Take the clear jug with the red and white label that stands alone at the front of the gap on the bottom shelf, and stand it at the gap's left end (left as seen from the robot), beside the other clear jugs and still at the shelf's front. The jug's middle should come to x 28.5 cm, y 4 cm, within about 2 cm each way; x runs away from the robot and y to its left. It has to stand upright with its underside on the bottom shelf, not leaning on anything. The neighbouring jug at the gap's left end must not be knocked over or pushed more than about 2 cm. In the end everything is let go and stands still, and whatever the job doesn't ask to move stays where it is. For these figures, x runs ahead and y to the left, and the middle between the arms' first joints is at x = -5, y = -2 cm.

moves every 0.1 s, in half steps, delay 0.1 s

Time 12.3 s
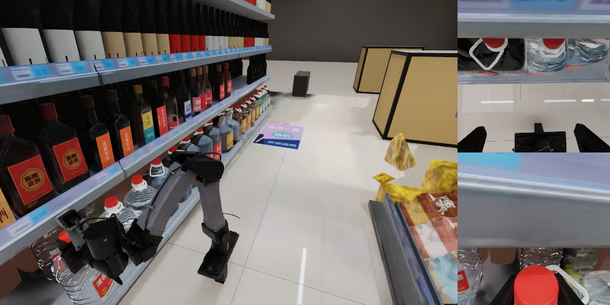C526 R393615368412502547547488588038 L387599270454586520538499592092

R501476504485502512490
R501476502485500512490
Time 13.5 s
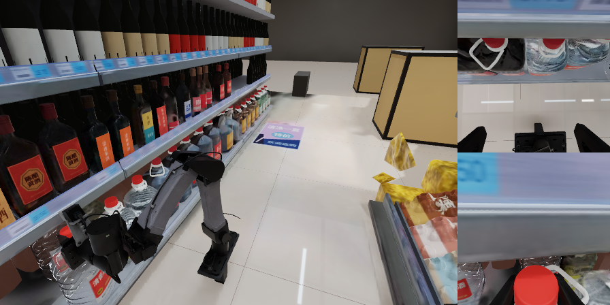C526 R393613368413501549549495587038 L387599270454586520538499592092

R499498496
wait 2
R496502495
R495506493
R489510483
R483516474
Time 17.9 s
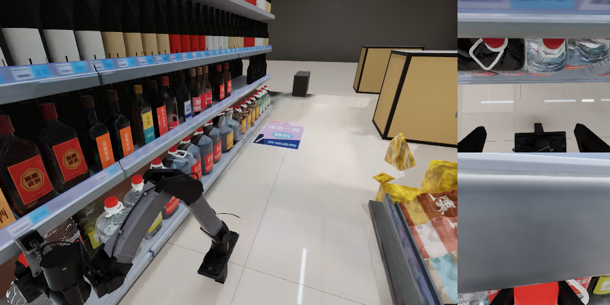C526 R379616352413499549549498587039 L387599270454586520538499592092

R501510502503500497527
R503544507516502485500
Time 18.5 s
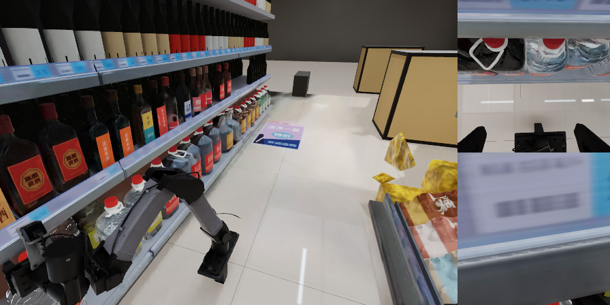C526 R380611351412497548548508588068 L387599270454586520538499592092

R515536494519500484500
R536522483516494487500
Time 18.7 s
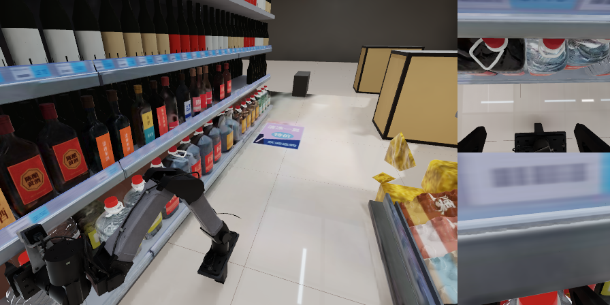C526 R380614351412498548548505588068 L387599270454586520538499592092

R552508475513490489500
R549496476510490492500
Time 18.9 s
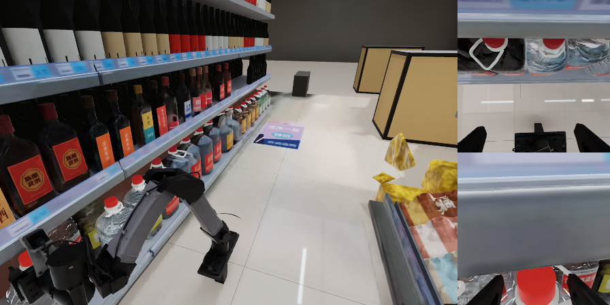C526 R382616350411499546546501589068 L387599270454586520538499592092

R545484484507494495500
R538490493507496495500
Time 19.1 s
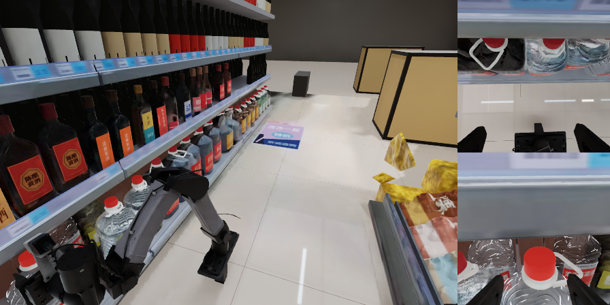C526 R387615346409499541541501591068 L387599270454586520538499592092

R537500496509498494500
R535500495509498494500
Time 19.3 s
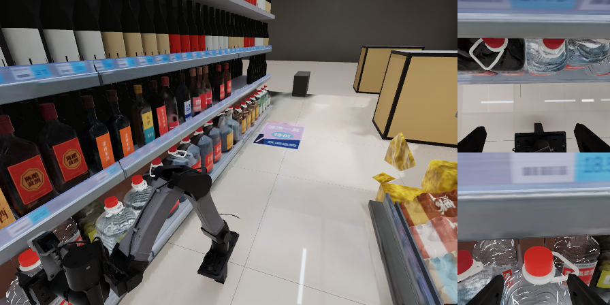C526 R389615346408499540540501592068 L387599270454586520538499592092

R531496496507498495500
R526494500505500496500
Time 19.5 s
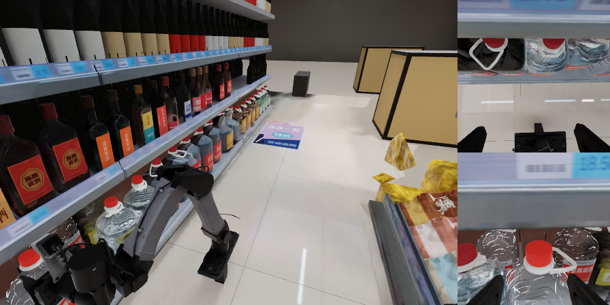C526 R391615345408499538538500592068 L387599270454586520538499592092

R525494503506500498500
R524498501507500495500
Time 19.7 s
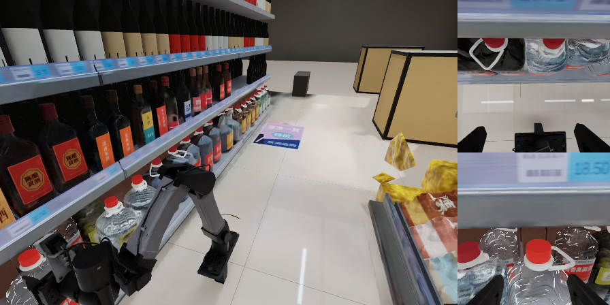C526 R393614344407499537537500593068 L387599270454586520538499592092

R524500501507500495500
R520496501506502498500
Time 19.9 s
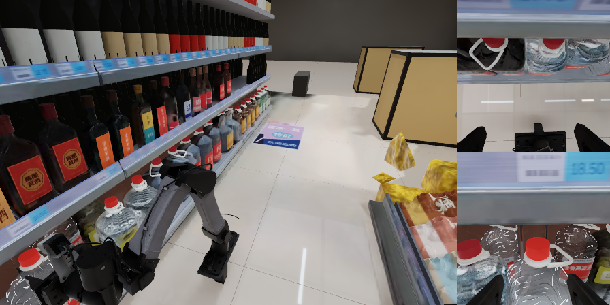C526 R395615344407499536536500593068 L387599270454586520538499592092

R515498505507502497500
R509500505507504497500
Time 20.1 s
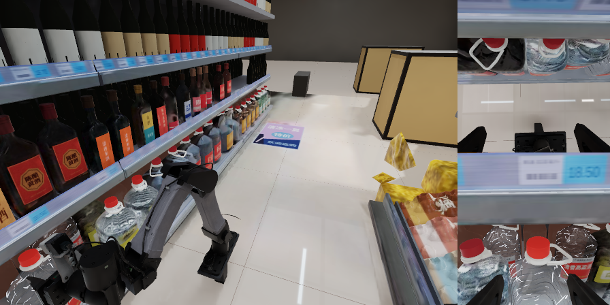C526 R396614344406499535535500594068 L387599270454586520538499592092

R507498506507504495500
R506496504505504496500
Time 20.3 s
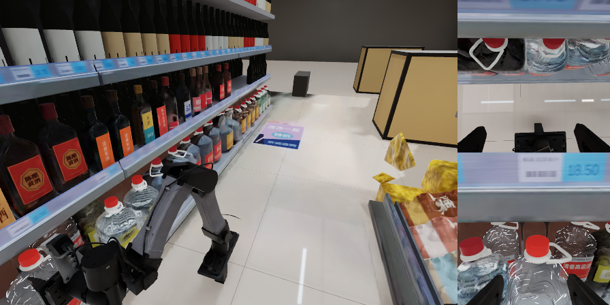C526 R396615344406499535535500594068 L387599270454586520538499592092

R506496504505504496500
R505496502506502498500
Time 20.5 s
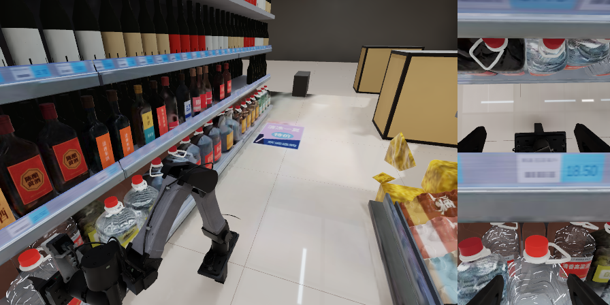C526 R396614344407499536536499593068 L387599270454586520538499592092

R503498501
hold
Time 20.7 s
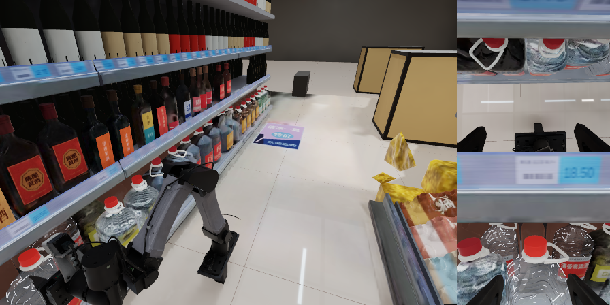C526 R397614344407500536536499593068 L387599270454586520538499592092

hold
hold
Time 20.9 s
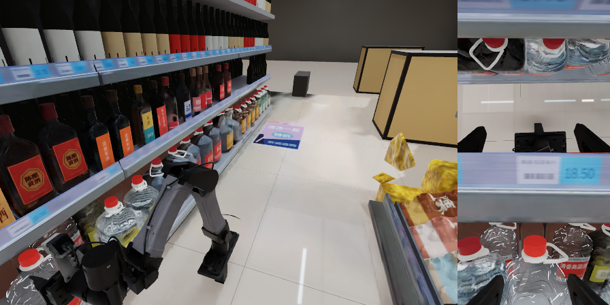C526 R397614344407500537537498593068 L387599270454586520538499592092

hold
hold
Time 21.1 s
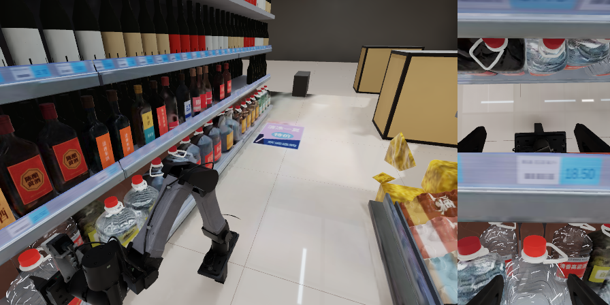C526 R397614344407500537537497593068 L387599270454586520538499592092

hold
hold
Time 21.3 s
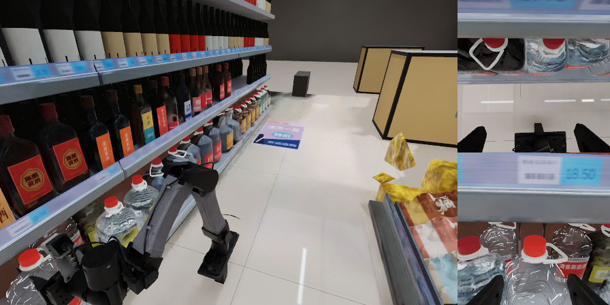C526 R397614344407500537537496593068 L387599270454586520538499592092

hold
hold
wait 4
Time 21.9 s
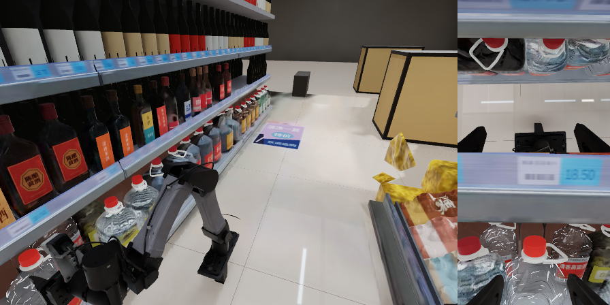C526 R397614344407499537537497593068 L387599270454586520538499592092

done
